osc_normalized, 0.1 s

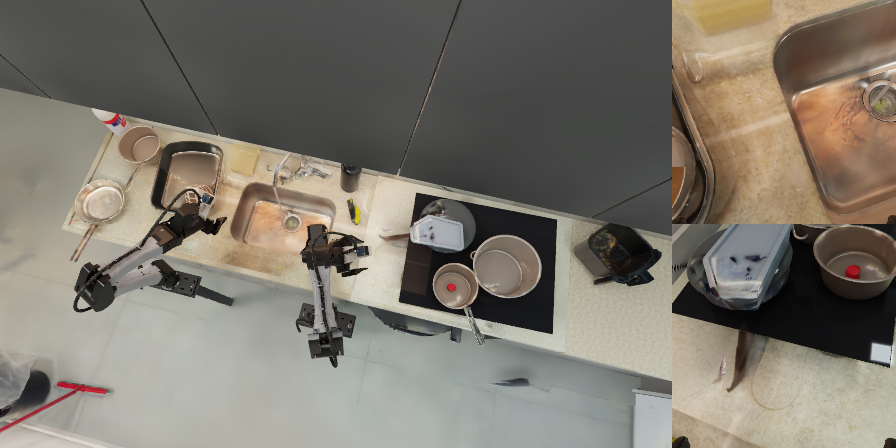R 218 -382 254, 35 -76 -55, -93 -35 -11, 85. L 276 198 118, 68 -21 -70, -31 -95 -2, 90. Camera -70 -366 1477, 29 7 -95, 24 -97 0

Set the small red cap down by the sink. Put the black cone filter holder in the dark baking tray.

[-0.009, -0.084, 0.020, 0.047, 0.046, -0.088, -0.52, -0.014, -0.088, 0.003, 0.002, -0.005, -0.054, -0.95]
